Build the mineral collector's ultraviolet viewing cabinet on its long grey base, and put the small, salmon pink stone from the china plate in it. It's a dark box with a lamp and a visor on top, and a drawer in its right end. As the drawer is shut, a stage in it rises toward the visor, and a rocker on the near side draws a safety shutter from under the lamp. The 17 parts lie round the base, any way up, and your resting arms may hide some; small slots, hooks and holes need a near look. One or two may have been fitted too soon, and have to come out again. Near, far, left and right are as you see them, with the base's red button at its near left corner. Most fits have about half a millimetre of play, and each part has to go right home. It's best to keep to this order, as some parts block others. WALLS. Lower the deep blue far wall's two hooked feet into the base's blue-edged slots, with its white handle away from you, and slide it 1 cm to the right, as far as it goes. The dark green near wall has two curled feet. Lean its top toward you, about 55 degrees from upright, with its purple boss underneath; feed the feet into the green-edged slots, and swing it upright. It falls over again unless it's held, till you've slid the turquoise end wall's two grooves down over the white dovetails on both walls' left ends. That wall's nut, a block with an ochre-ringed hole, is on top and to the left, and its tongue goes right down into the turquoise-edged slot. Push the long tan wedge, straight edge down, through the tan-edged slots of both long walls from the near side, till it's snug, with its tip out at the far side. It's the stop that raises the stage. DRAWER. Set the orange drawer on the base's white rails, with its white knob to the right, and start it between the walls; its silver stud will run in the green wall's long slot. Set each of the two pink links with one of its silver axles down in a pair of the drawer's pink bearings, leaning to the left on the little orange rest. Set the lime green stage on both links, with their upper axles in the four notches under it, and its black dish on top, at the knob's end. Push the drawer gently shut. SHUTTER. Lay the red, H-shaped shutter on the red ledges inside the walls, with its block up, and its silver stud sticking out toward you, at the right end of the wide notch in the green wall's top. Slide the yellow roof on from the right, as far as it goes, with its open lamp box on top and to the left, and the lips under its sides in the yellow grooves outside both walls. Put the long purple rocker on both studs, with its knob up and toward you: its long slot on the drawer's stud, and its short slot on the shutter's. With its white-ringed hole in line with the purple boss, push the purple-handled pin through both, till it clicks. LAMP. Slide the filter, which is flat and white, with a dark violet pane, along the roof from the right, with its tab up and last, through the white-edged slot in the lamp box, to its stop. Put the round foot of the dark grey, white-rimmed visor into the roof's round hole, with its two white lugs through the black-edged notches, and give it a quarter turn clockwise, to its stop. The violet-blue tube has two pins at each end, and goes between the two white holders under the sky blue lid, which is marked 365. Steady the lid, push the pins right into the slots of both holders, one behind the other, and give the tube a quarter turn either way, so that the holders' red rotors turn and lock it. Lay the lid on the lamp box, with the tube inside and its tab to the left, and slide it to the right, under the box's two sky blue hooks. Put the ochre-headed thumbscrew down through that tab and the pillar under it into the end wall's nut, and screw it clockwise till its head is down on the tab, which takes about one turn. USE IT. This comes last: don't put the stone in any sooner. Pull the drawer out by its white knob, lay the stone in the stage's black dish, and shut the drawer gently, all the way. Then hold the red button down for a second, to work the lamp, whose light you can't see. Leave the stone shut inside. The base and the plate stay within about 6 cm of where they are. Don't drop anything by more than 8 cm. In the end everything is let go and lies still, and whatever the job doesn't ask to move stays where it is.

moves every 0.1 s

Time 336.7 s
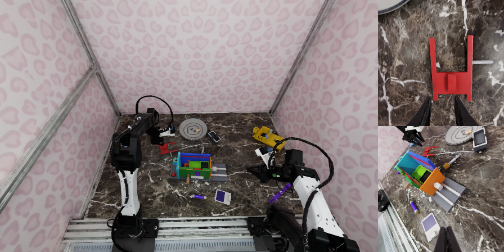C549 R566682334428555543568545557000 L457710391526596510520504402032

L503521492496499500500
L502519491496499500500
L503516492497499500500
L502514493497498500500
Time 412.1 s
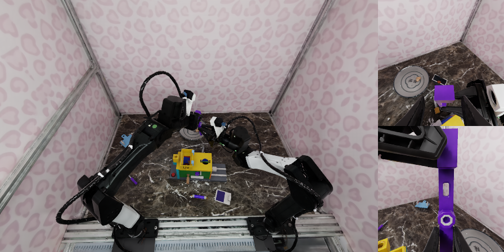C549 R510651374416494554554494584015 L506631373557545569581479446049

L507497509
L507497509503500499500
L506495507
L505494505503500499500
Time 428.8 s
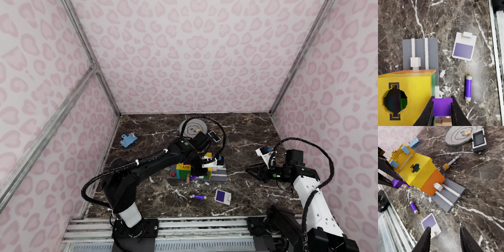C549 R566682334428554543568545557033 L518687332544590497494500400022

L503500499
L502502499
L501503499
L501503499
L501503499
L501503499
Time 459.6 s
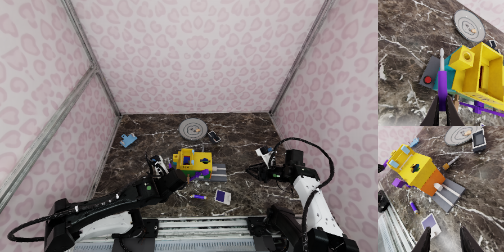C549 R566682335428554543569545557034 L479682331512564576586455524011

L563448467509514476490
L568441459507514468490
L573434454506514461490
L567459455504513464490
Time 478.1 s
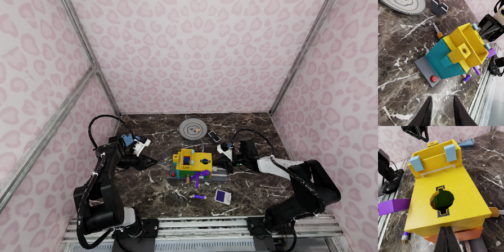C549 R526692347407536506516525596000 L456681344579556524559443442029

R507507488496497498500
R516512476492494497500
R526504478486498496500
R532491485483502497500
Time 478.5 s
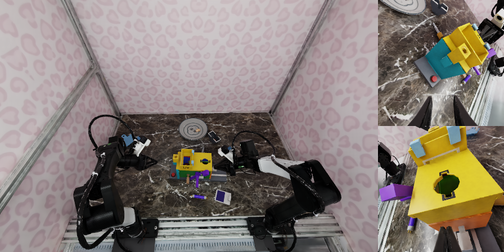C549 R530696343409541502517533593000 L456681344579556524559443442029

R532474495484508490540
R526459501489511483540
R517465486496508473528
R511480467499505465500
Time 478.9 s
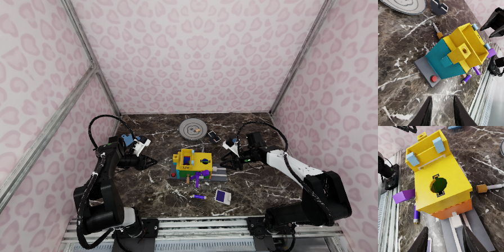C549 R536686344417555508530532590040 L456681344579556524559443442029

R518511444495502458500
R531531437493503452500
R546537442497504451500
R555536445501503451500
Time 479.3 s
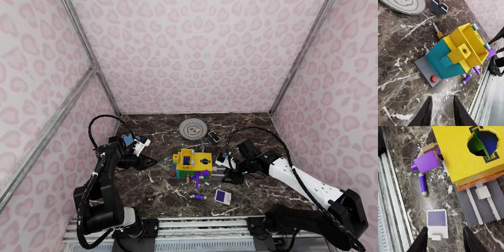C549 R538692325447585504536518592041 L456681344579556524559443442029

R544528458508500464500
R528520471512496476500
R521523480508496486500
R518529485503498490500
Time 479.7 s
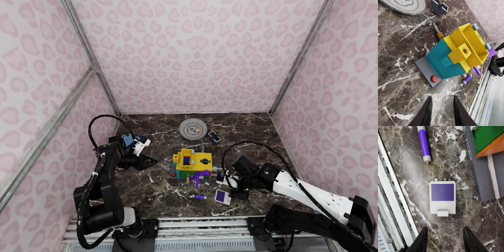C549 R546701313469595508531502595041 L456681344579557525559443442029

R517527490500501493500
R513519493499501495500
R506506499
R503500501
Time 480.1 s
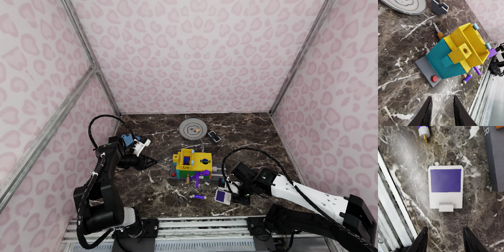C549 R550708311475597507531501595041 L456681344579557525559443442029

R502498501
R503498500
R503498499
R503498499
R503498499
R503498499
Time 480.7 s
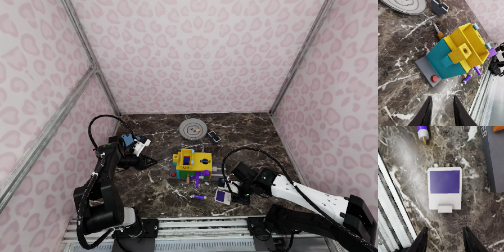C549 R549707311475596508531501595041 L456681344579557525559444442029

R503499499
R502499499
R502500499
hold
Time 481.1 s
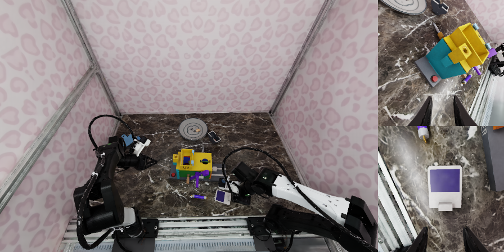C549 R550707311475597507531501595041 L456681344579557525559444442029

hold
hold
hold
R490503509504501504500
R482506516507502507500
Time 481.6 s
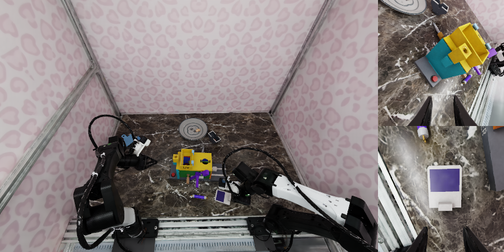C549 R550708311474596508531500595041 L456681344579557525559444442029

R482507516507502507500
R486512511504501504500
R491515506501501502500
R495518501499500500500
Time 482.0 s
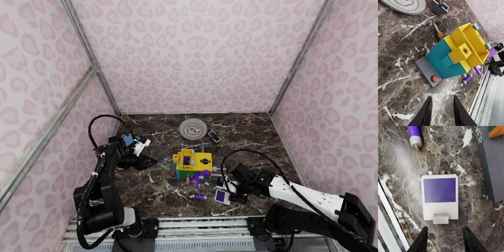C549 R547712313472595511532499595041 L456681344579557525559444442029

R496514500
R495511501500500500500
R494510501
R494511500
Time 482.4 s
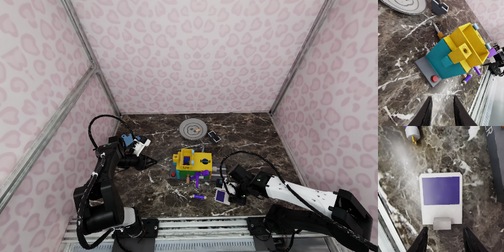C549 R547715313473596510532500595041 L456681344579557525559444442029

R495508500
R497507500500500500500
R498507500499500499500
R500509498498500498500
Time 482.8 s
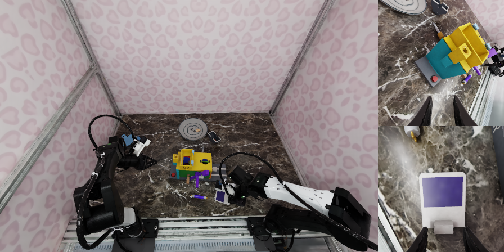C549 R547717312474596509532500595041 L456681344579557525559444442029

R500508498
R499505499
R498503500
R497503500
R497503500
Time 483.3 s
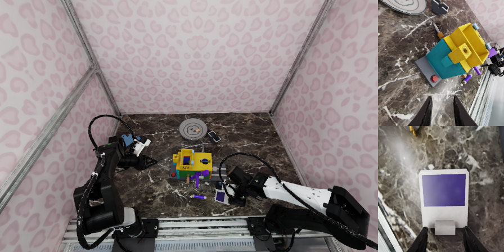C549 R548718312475597508532501595041 L456681344579557525559443442029

R497503500
R498502500
hold
hold
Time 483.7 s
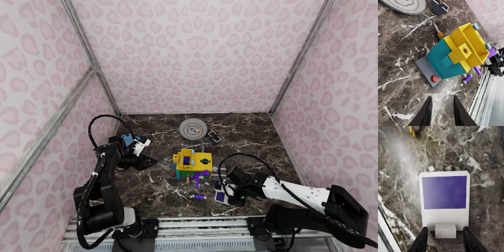C549 R547719312475596508532501595041 L456681344579557525559443442029

hold
R500501500500500500460
R501501500500500499460
R501501500500500499478
